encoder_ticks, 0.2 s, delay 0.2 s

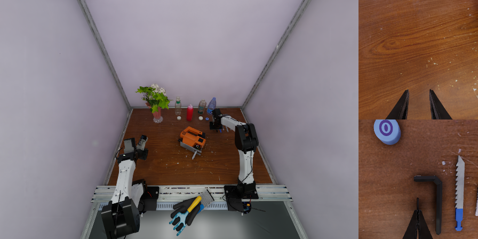R joints 13 129 95 -37 5 11, 493 -228 21, 33 -4 -94, -2 -100 3, 2. L joints 14 53 33 -39 16 24, 239 317 112, 55 -15 -82, -26 -97 0, 29. Camera -116 87 895, 63 -1 -78, -1 -100 1
2194,3515,3128,1622,2104,2176,2,2204,2646,2422,1609,2232,2321,29

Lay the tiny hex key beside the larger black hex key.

2191,3515,3126,1635,2086,2164,0,2204,2646,2422,1609,2232,2321,30
